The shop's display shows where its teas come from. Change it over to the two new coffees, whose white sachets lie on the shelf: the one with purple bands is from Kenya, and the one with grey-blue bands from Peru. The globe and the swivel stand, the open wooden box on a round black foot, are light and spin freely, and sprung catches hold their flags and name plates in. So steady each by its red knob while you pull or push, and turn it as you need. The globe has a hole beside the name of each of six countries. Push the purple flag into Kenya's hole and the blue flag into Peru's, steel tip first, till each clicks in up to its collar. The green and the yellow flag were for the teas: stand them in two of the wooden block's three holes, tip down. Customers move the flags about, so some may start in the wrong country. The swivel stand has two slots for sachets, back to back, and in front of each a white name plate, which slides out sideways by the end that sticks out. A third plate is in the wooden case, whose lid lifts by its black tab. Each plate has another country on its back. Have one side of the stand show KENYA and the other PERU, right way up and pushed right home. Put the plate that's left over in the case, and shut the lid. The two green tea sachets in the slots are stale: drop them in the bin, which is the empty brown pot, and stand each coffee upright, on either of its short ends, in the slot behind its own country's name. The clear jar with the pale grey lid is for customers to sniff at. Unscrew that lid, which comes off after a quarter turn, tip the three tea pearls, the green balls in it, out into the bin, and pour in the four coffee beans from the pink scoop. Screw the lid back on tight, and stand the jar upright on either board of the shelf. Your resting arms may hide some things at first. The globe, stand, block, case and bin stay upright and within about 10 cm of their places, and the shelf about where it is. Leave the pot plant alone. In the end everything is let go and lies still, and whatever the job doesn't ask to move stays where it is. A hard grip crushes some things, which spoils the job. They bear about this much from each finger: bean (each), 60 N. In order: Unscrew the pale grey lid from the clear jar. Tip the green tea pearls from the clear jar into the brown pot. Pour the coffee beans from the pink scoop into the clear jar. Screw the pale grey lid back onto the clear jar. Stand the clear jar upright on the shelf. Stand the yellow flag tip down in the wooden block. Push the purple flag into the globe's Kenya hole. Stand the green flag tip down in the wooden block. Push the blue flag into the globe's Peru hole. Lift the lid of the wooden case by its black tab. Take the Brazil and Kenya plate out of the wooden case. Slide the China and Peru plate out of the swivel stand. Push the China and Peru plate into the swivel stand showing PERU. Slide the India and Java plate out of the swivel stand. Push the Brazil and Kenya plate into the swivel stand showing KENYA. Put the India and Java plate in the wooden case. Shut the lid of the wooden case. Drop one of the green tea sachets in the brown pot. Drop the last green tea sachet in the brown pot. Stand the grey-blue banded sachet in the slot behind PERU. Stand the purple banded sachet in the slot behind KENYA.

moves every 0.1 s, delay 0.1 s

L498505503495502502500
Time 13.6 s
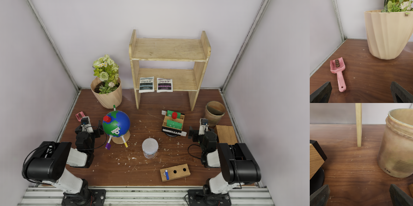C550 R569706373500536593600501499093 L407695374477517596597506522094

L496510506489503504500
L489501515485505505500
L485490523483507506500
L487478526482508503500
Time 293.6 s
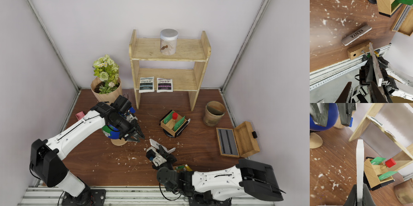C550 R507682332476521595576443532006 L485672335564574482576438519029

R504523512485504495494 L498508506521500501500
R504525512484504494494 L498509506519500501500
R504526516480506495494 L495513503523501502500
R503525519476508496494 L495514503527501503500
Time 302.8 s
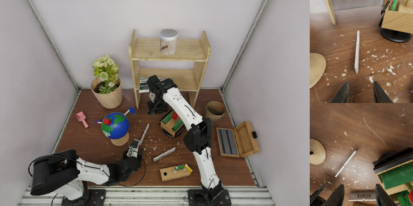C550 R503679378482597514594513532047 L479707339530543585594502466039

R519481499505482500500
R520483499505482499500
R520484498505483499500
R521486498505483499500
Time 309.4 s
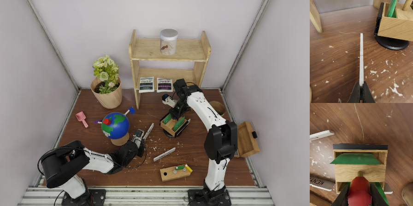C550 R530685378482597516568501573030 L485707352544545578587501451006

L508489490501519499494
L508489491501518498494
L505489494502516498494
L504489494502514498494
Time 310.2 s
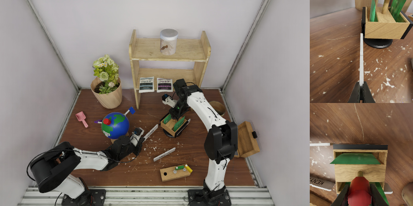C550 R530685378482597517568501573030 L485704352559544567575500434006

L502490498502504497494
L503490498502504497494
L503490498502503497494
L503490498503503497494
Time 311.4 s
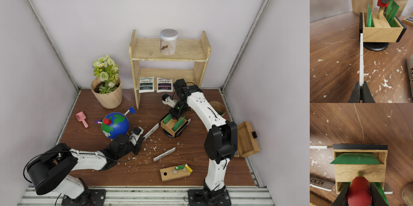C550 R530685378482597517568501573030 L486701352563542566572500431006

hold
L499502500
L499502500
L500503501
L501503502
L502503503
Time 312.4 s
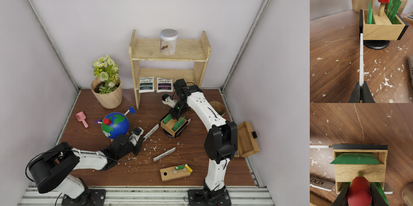C550 R530685378482597517569501573030 L486703352563543565572500431006

L503496504
L503496504
L503496504
L503496503
L502497502
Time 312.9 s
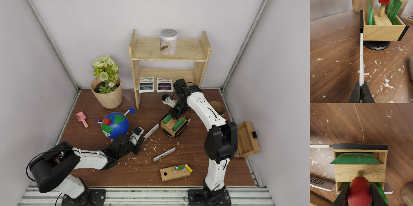C550 R530685378482597517569501573030 L486702353563542565572500431006

hold
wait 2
L503499502
L505499504
L505500504
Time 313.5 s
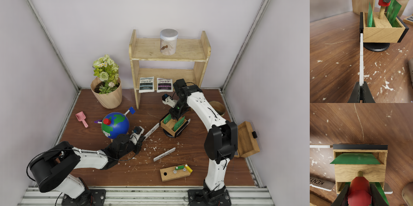C550 R530685378482597517569500573030 L487702353563542566572500431006

L504501503
L503502503
L504501503
L504500504
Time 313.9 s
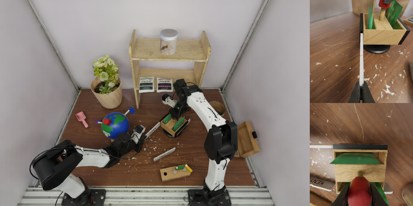C550 R530685378482597517569500573030 L488702355563542566572500431006

L504500503
L504501503
L502502502
L501501501
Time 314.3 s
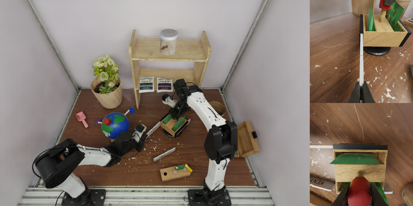C550 R530685378482597517569500573030 L489702356563541566572500431006

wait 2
R504513492493500497490 L500500499499500501494
R509525483487500494490 L500500499498500502494
R509525483487500494490 L499500499498500502494
R512535479484500492490 L499500499
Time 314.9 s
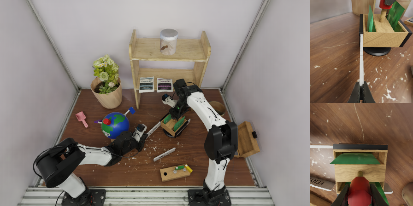C550 R530685378482597517569500573030 L490702357563542565572500431006

R515545473479500490490 L499499498
R514545473479500490490 L502499501
R514543474480500490490 L504499504
R514542474480500490490 L508499508
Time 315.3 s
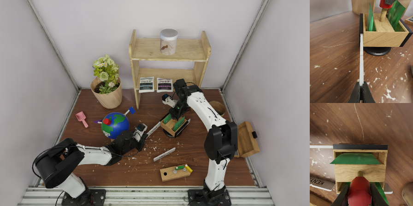C550 R530685378482597517569500573030 L490701357562543565572500431006

R514543474480500490490 L511501510
R513542473480500491490 L513500512
R512542473479500491490 L512499512501500499494
R510541470478499492490 L510497511502500498494
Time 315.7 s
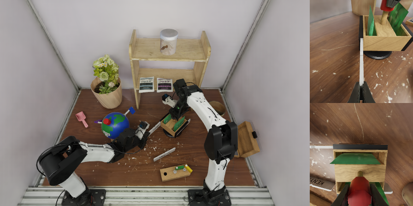C550 R530685378482597517569500573030 L493701360562544565572500431006

R508541468478499493490 L510494510503500497494
R505539467478498495490 L509490509504500497494
R503538466477498496490 L508487508505500496494
R501536466478497496490 L509484509505500495494
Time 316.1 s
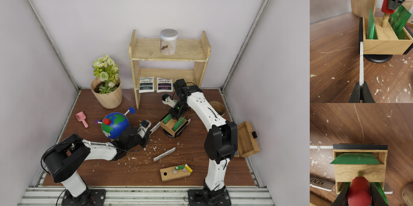C550 R530685378482597517569500573030 L495701362562544565572500431006

R500534467479497497490 L510481510506500494494
R500533467479497497490 L512481512506500494494
R499533467479497497490 L513480513506500494494
R499533467479497497490 L516481516506500494494
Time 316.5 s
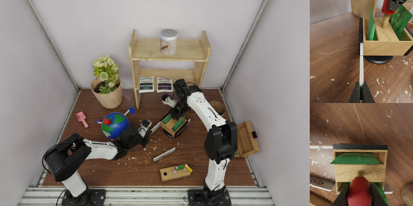C550 R530685378482597517569500573030 L496701363562544565572500431006

R499533467479497497490 L518481518506500494494
R500533467479497497490 L521481521506500494494
R499533467479496497490 L522481522506500494494
R499533467479496497490 L523482523506500494494
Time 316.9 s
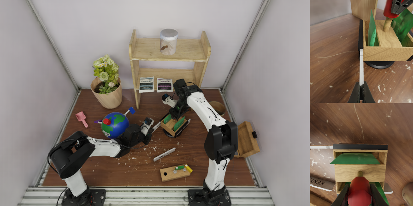C550 R530685378482597517569501572030 L499701366562544565572500431006

R499533467479496497490 L523482523506500494494
R499533466479496497490 L523480523506500494494
R498532466479496498490 L522479522506500493494
R497531466479496498490 L521476521507500493494
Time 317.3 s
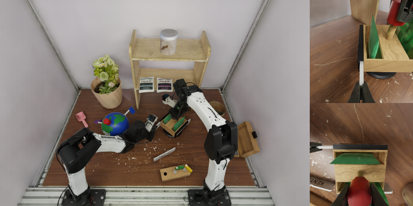C550 R530685378482597517569501572030 L504701371562543565573500431006

R496530466479496499490 L520474519508500492494
R497530466479496499490 L516475515508500492494
R497531465479496498490 L513475512508500492494
R499528473483497498490 L509484507505500495494
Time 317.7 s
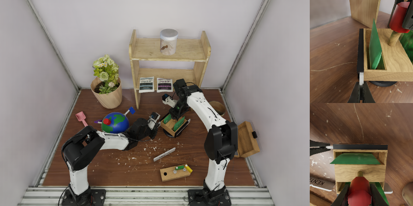C550 R530685378482597517569501572030 L507701374562543565573500431006

R501526479486498498490 L506491504503500497494
R502524484488498497490 L504496503502500498494
R503521487490499498490 L504497502501500498494
R503518489491499498490 L503498502
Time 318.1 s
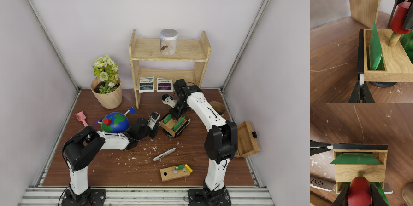C550 R530685378482597517569500572030 L507701374562543565573500431006

R503515491492499498490 L503499502501500499494
R503513493494499498490 L503500501
R504511495495500498490 L503501501
R504509497496500498490 L503502501500500500494
R504507499497500499490 L502503501
R503506499 L502503501
R503507499497500499490 L502503501
R503507498497500499490 L502503501
R503507498497500499490 L502503501
R504507498497500499490 L502503500
R504507497497500499490 L501502500
R503507498497500499490 L501502499
R503507498497500499490
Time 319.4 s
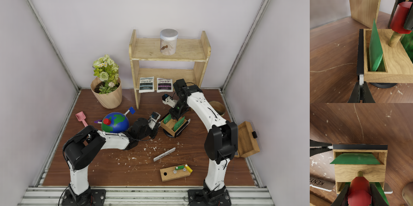C550 R530685378482597517569500572030 L507701375562543565573500431006

R503506498497500499490
R503506499
R503506499
R503506499
R503506499
R503506499
R503506499
R503506499
R503506499
R503506499 L499501500499500500520
R503506499 L499501500499500500520
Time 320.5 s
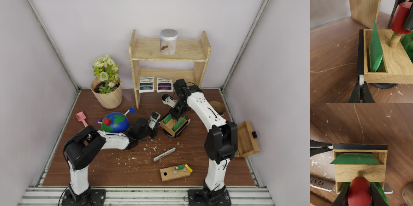C550 R530685378482597517569500572030 L508701375562543566573500431007

R503506499 L500501500499500500516
R502506499 L500501499
R502506499
R503506499
R503506499 L496498496
R503506499 L492496492
R503506499 L486492483
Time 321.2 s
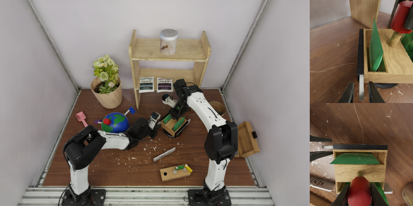C550 R530685378482597517569500572030 L507702375562543565573500431025

R503506499 L482486478500501500500
R502506499 L484478480
R502506499 L488476485
R503506499 L489482486
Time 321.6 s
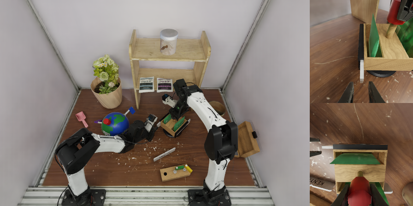C550 R530685378482597517569500572030 L503700370562544565573500431025

R501503500499504500490 L492491488
R499501502500508501490 L494496491
R499501502500508501490 L497497494
R500501501500511500490 L497497495
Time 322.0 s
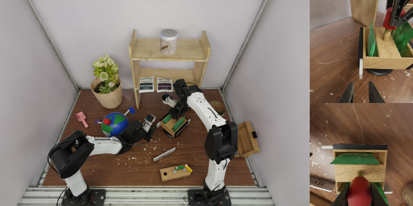C550 R530685378482597517571501571030 L501697368562543565572500431025

R500501500500514500490 L497497495
R500501500500516500490 L497496495
R501501500500517500490 L498496496
R501501500500517500490 L499496497
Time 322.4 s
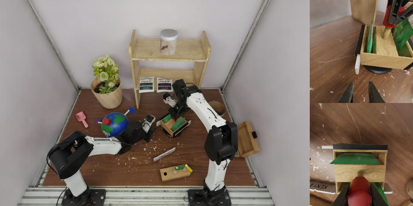C550 R530685378484597519578501562030 L500697367562544565572500431025

R501501500500517500490 L500498499
R501501499500518500490
R501501499500518500490
R502502499500522500490
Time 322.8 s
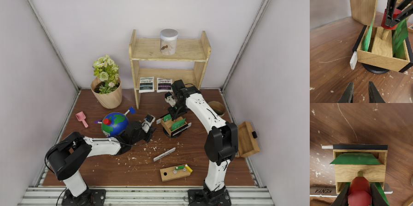C550 R530685378487597521587501550030 L500696367562544565572500431025

R502502499499525500490
R502501498499528500490
R502501498499530499490
R502501498500532499490
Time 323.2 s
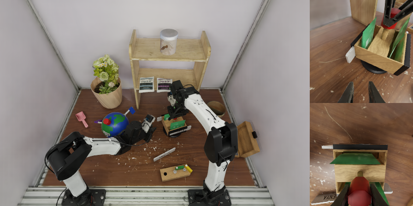C550 R531685378492597524595501530030 L500696367562544565572500431025

R502501498500532499490
R502501498500532499490
R502502498499532499490
R503502498499532499490
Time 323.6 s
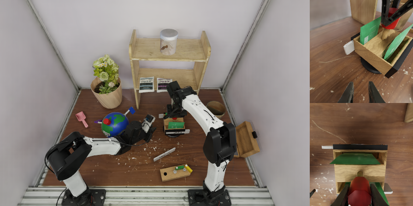C550 R531685378499597526600500501030 L500696367562544565572500431025

R503502497499532499490
R503502496499532499490
R503501496499533499490
R503502496498533499490
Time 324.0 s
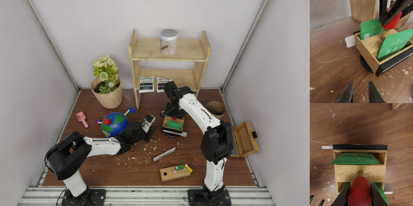C550 R531685378507597525596501472030 L500696367562544565572500431025

R503502495498533499490
R502502494498532498490
R502501494498532498490
R502501494498531498490
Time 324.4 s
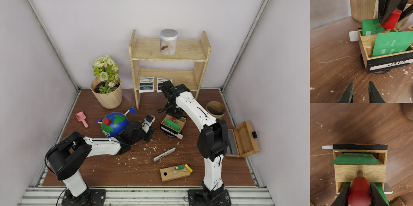C550 R531685378514597521583500445030 L500696367562544565572500431025

R502502494498531499490
R502502494499529499490
R501502495499527499490
R500502497499520499490
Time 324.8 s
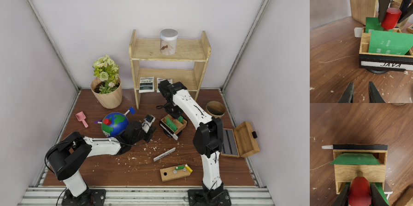C550 R532685377519597517565500424030 L500696367562544565572500431025

R499502498499513499490
R499502498499507499490
R499501498499504499490
R498502499
